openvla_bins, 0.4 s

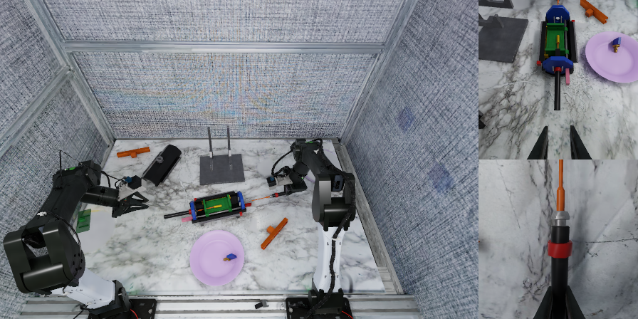R 197 132 993, -22 68 70, -23 -74 64, 13. L -319 147 811, 72 29 63, 24 74 -63, 21. Camera 887, 1 -65 -76

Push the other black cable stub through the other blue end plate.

128 128 128 128 127 128 0 128 128 128 128 128 128 55
